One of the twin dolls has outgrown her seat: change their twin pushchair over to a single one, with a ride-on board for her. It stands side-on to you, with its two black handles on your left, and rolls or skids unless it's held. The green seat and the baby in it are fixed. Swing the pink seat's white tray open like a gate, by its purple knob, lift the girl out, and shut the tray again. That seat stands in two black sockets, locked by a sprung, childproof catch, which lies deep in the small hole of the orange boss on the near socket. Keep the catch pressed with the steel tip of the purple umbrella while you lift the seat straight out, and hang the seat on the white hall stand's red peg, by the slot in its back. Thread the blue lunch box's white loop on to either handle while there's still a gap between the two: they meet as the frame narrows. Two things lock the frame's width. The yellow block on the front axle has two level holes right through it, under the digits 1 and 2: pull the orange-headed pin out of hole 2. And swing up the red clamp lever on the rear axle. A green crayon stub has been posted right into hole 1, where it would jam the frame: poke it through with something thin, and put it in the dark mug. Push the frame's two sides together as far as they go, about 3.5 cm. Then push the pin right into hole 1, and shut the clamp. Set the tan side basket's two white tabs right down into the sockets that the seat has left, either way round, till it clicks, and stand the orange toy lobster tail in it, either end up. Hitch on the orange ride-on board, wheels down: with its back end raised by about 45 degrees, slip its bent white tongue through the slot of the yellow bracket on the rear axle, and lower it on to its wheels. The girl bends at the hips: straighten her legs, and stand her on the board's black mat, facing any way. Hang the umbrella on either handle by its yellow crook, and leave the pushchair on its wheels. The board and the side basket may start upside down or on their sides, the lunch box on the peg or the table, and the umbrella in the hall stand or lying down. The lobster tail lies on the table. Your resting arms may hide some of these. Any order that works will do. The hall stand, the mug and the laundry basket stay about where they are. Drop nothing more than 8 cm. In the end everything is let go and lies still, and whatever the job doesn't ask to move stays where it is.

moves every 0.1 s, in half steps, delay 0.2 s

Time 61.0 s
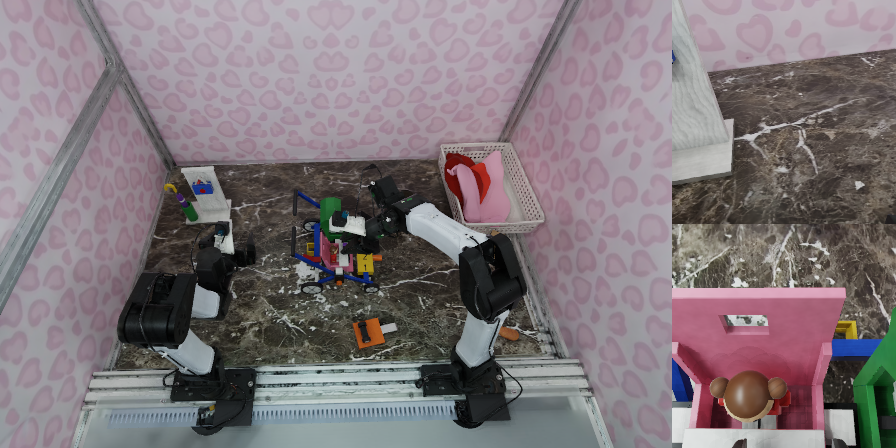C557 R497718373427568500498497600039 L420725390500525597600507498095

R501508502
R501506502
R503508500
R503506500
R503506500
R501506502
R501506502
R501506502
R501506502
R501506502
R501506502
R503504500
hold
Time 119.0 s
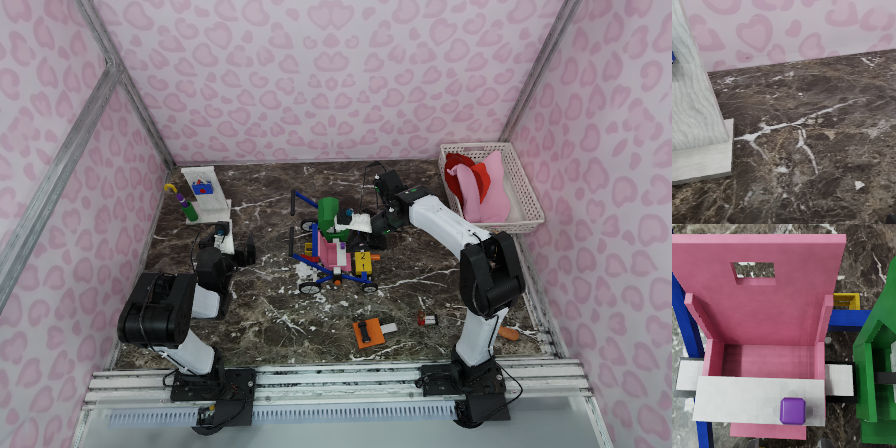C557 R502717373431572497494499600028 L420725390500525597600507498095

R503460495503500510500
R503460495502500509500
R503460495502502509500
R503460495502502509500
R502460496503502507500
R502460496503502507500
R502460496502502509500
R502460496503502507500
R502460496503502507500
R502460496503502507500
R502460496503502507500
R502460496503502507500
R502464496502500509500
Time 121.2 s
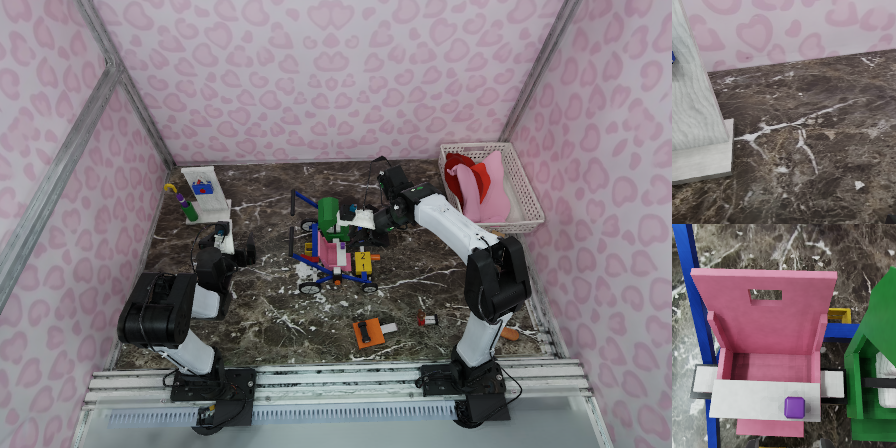C557 R502711373428569498494496600028 L420725390500525597600507498095

R499504498
R499504498 L483484517484498500500
R500504497 L465468533469496497500
R500504500 L451448547456494497495
R500504500 L448460544444494494495
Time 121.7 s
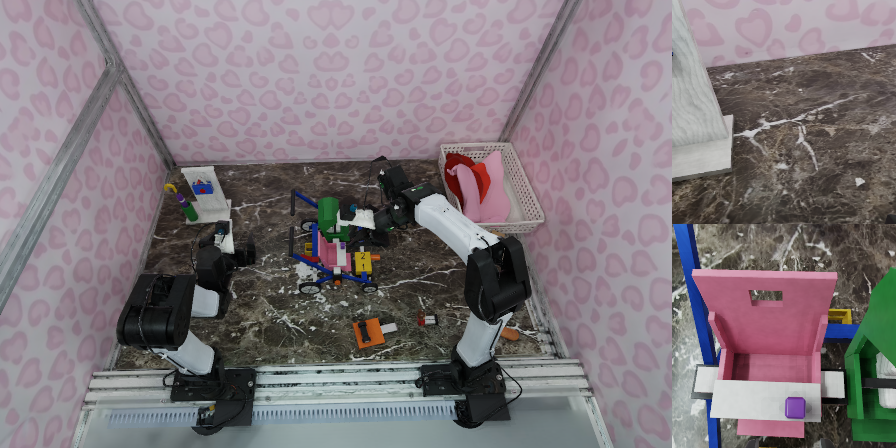C557 R502711373428569498494497600028 L419724391500528596600507499095

R500504500 L454502529428496494495
R499504498 L457530517418498491500
R499504498 L458532511417498492500
R500504500 L456526510418498491500
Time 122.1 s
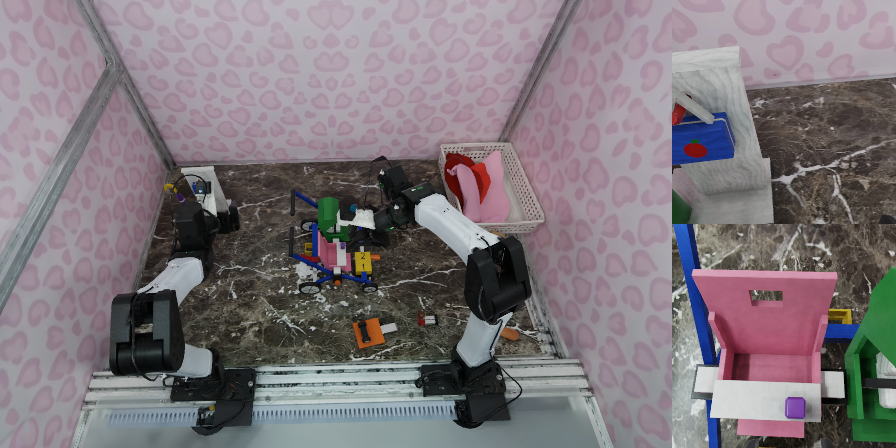C557 R502711373428569498494497600028 L408706405495544590600505504089

R500504500 L457516507421498492494
R500504500 L455508505423496490494
L462510500427496489495
R500504500 L464512493430496490500
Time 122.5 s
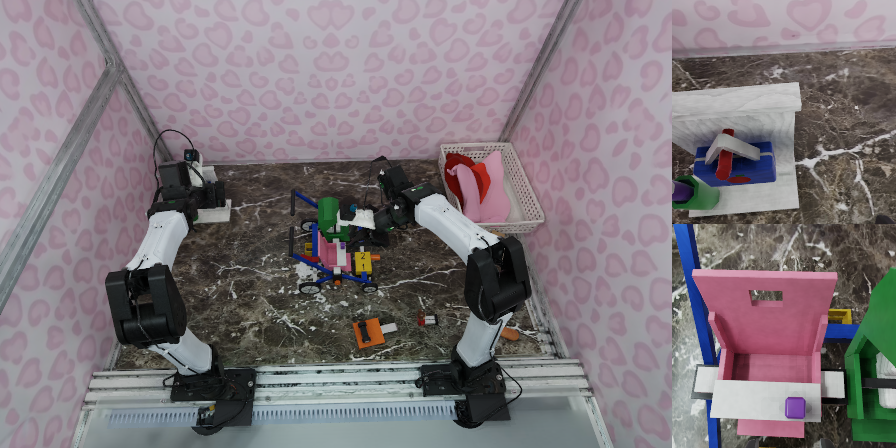C557 R502711373428569498494497600028 L399701414493568573600504506083

R499504498 L480532478443498492500
R500504500 L489546468455500492500
R500504497 L500556462465500495500
L497546477475500497500
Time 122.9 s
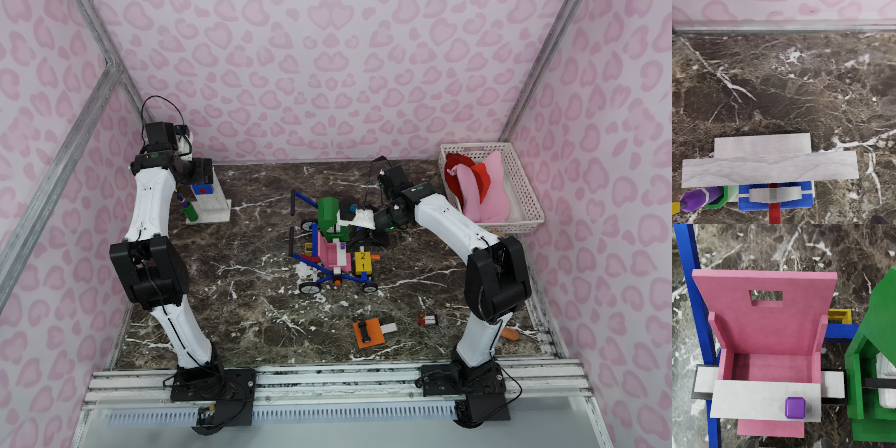C557 R502711373428569498494497600028 L395700418495582557600502507081

R500504500 L492528491484500500500
R500504500 L493520498490500500500
R500504500 L493518498493500501500
R500504500 L493516498493500501500
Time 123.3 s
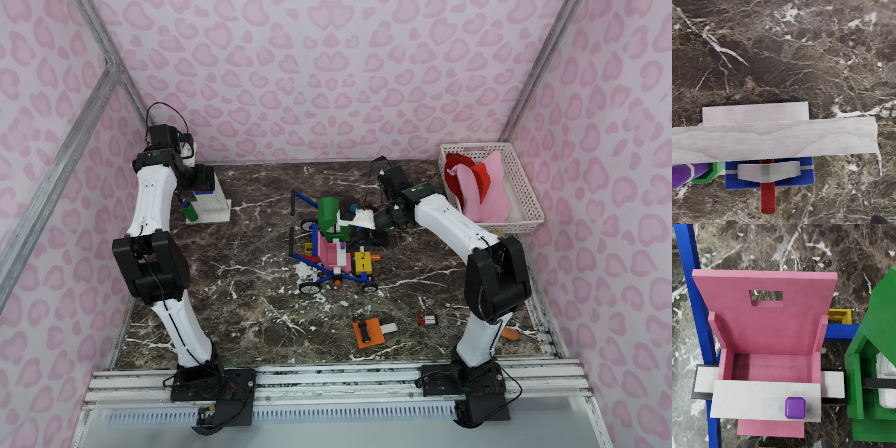C557 R502711373428569498494497600028 L395705416496587550600501506081

L493514498494500499500
L493512498494500499500
L493510498
L492510496
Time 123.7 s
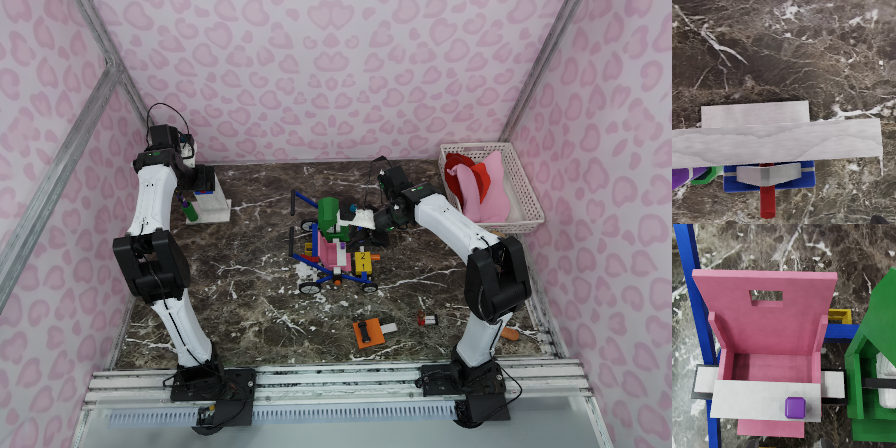C557 R502711373428569498494497600028 L395706417496587549600501506081

L493510498
L493510498
L492510496
L492510496
L492510496
L495510497
L493510498
L495508497
L495506497
L495504497
L495504497
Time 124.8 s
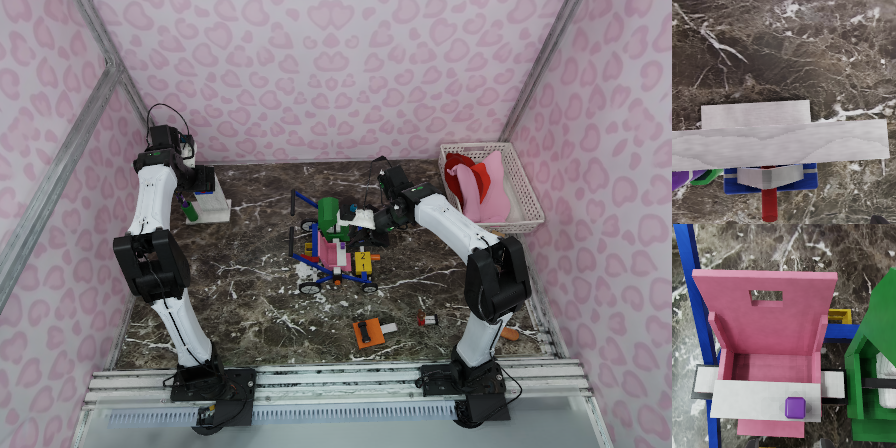C557 R502711373428569498494497600028 L395706417496587549600501506081

L495506497
L496506495
L496508495
L496508495
L496508495
L496508495
L496508495
L496506495
L497504497
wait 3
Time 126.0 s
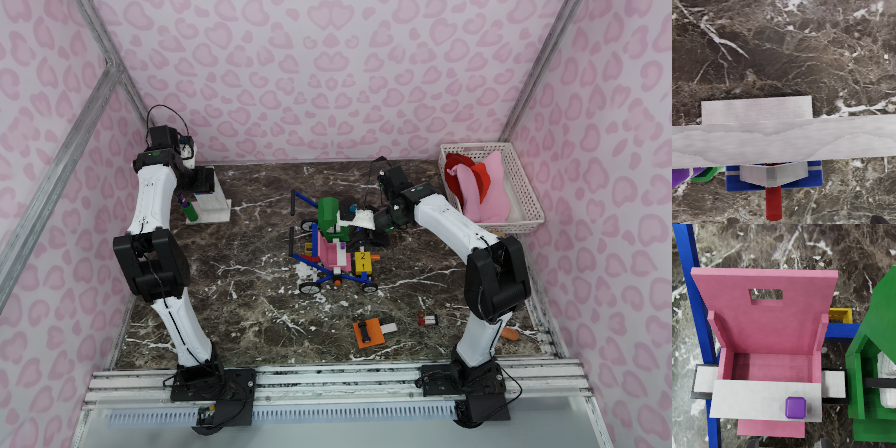C557 R502712373428569498494497600028 L394707416496588547600501506081

hold
hold
hold
hold
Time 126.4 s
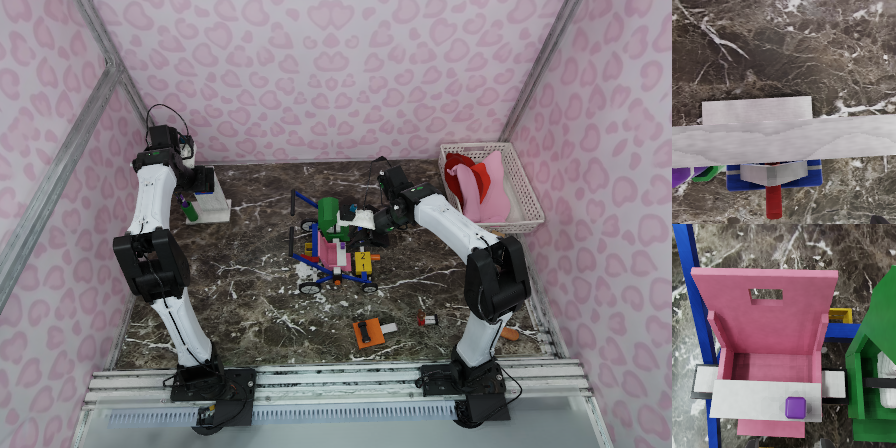C557 R502712373428569498494497600028 L394707416496588547600501506081

L496510508501498502500
L493520513503496500500
L494526518
L495530519
L497534518
L497534515
L497528513
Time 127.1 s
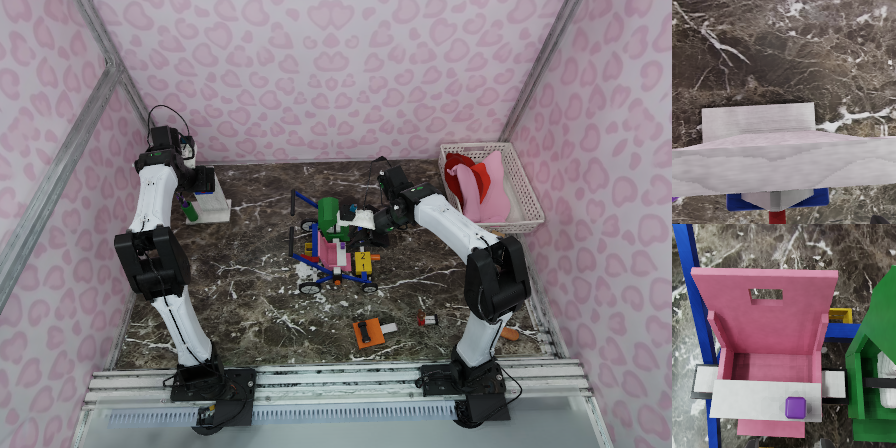C557 R502712373428569498494497600028 L394709418496588548600501506081

L499526511
L500524510
L501522507
L501524507
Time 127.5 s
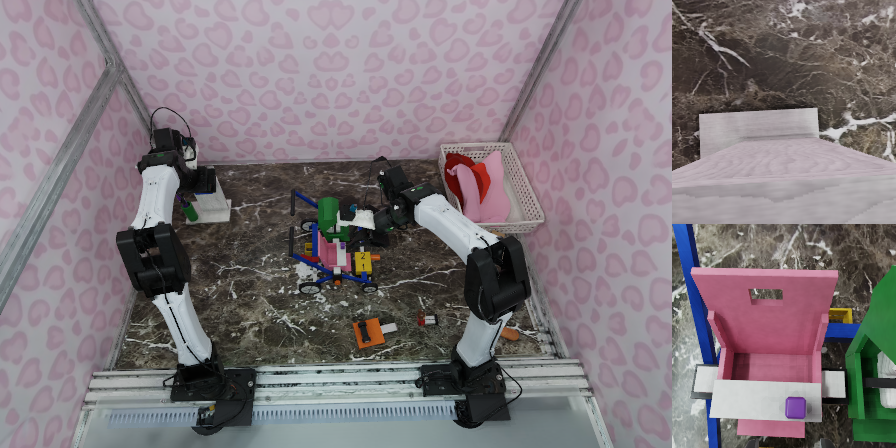C557 R502712373428569498494497600028 L393712420496588548600501507081

L501524507
L502522506
L504520505
L503516503
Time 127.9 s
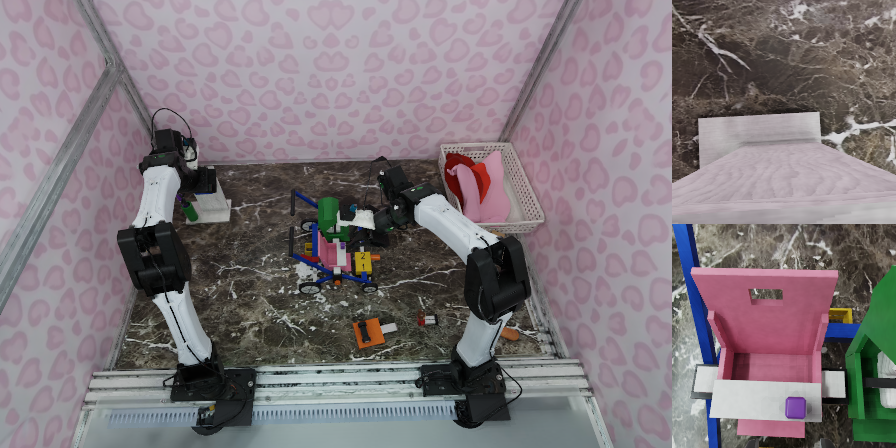C557 R502712373428569498494497600028 L393714421496587548600501507081

L504514502
L503516500
L503514500
L503514500
L503514500
L503514500
L503514500
L504514499
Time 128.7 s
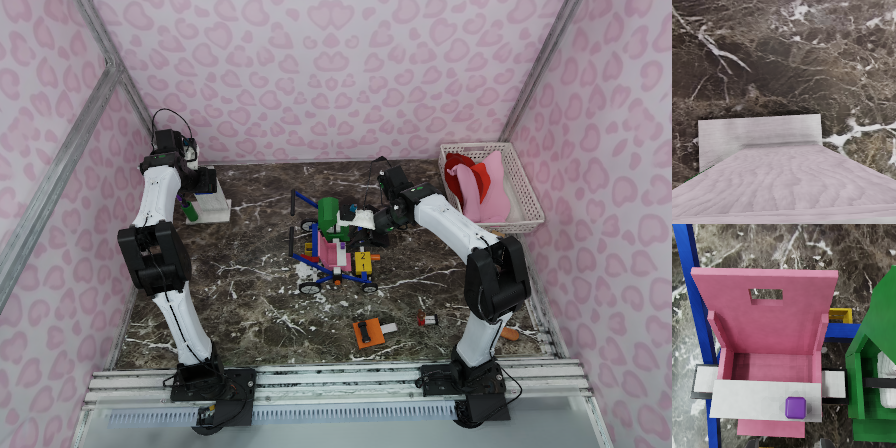C557 R502712373428569498494497600028 L393714422496587549600501507081

L503510500
L504504502
L503498503
L504498502
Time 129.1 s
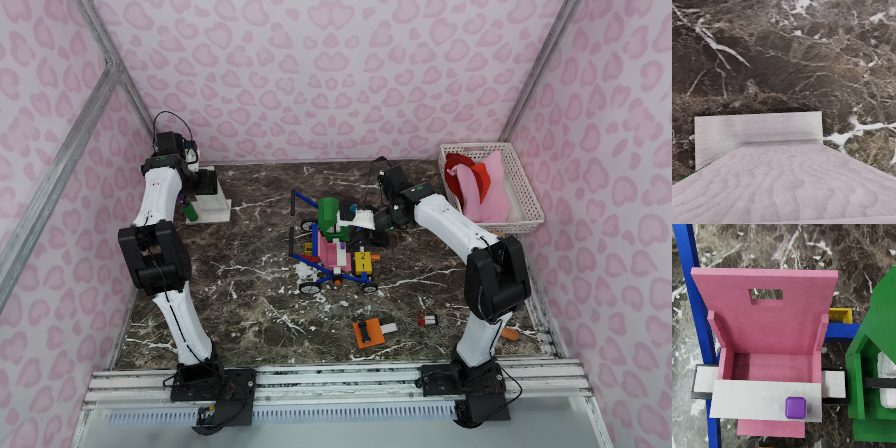C557 R502712373428569498494497600028 L393716421496588548600501508081

L504498502
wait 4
L503498500503502500460
L501498502503502500460
L500500500501502502460
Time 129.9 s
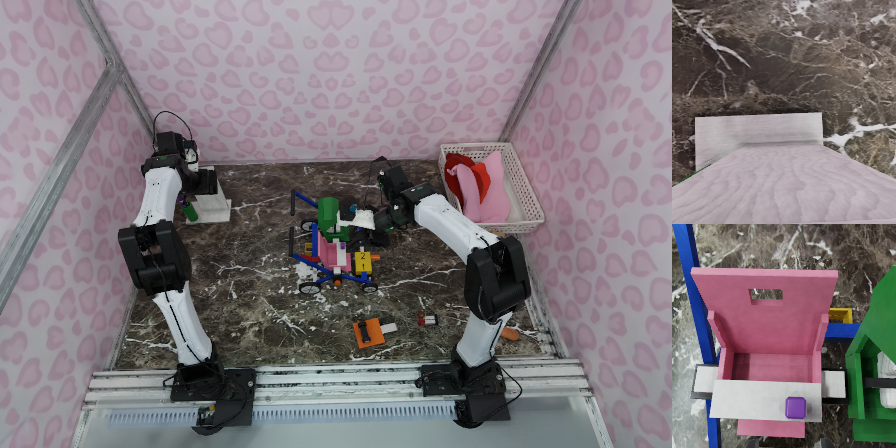C557 R502712373428569498494497600028 L393716421496588548600500508072

L502496499500500500460
L502496499500500500460
L502496499500500500460
L500492497
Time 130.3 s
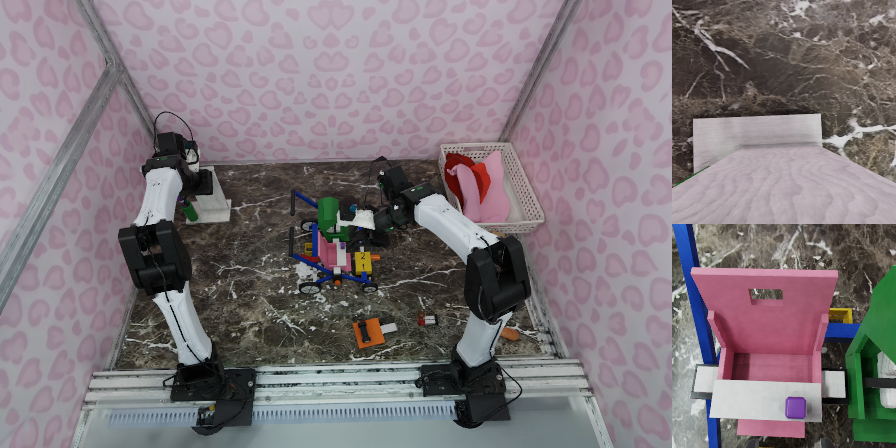C557 R502712373428569498494497600028 L393716422496588548600500508053

L501486494
L501484489
L503482485
L504482479
L503480472
L504480466
L504480461
L505480452
L504478448
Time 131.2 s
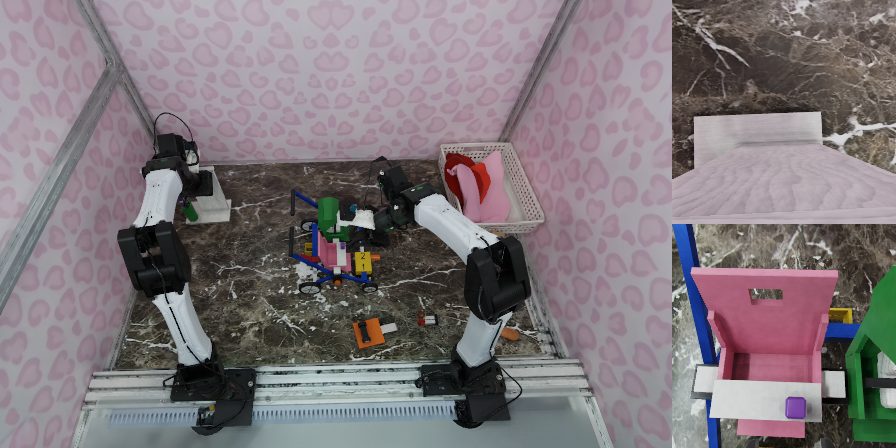C557 R502712373428569498494497600028 L393716420495587549600501508053

L505480455
L505478458
L504478461
L505480458
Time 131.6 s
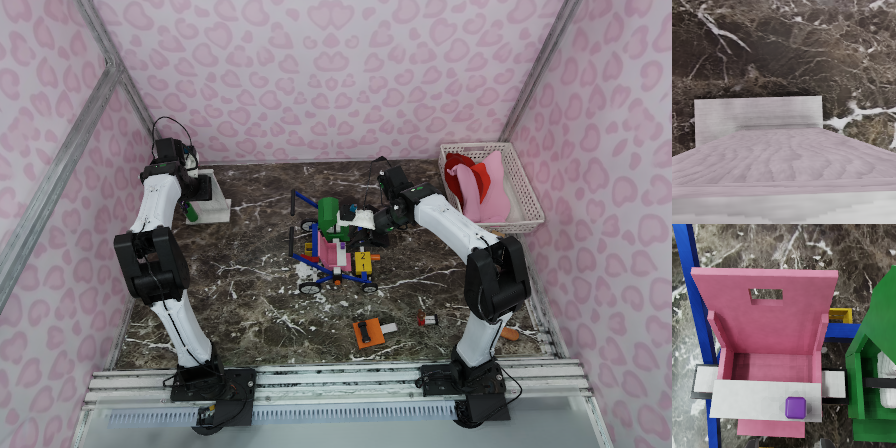C557 R502712373428569498494497600028 L393716416495587549600501509053

L503478462
L502478465
L502478465
L504480463
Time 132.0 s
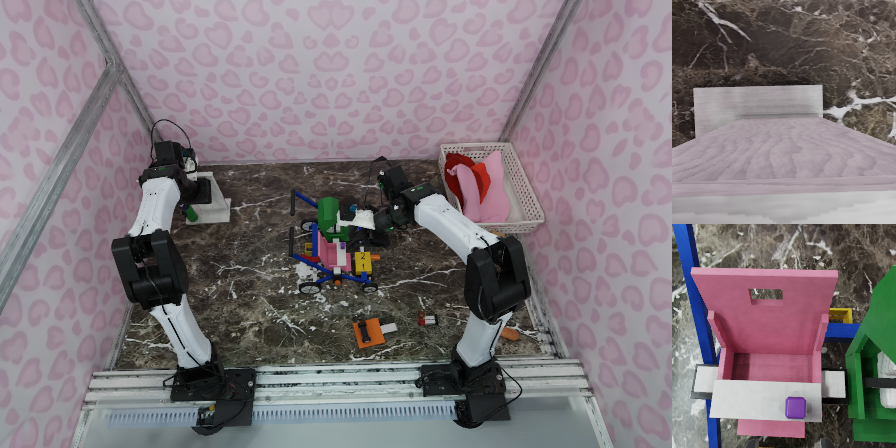C557 R502712373428569498494497600028 L394715413495587548600501509053

L502478470
L501472476
L501468482506504501490
L500470484506504501490
